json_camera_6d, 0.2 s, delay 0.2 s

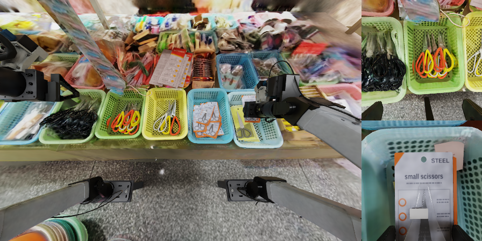R 337 -50 510, 18 -8 98, 98 3 -17, 64. L -363 -80 323, 2 -1 100, 100 0 -2, 92. Camera 575, -1 -46 -89
{"right": {"position": [0.337, -0.050, 0.510], "rotation": [0.018, -0.996, -0.086, 0.984, 0.033, -0.175], "gripper": 0.064}, "left": {"position": [-0.363, -0.080, 0.323], "rotation": [-0.002, -1.000, -0.006, 1.000, -0.002, -0.025], "gripper": 0.092}}

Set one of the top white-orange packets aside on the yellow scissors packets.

{"right": {"position": [0.346, -0.016, 0.555], "rotation": [-0.180, -0.982, -0.055, 0.983, -0.177, -0.055], "gripper": 0.056}, "left": {"position": [-0.363, -0.080, 0.323], "rotation": [-0.002, -1.000, -0.007, 1.000, -0.002, -0.025], "gripper": 0.092}}
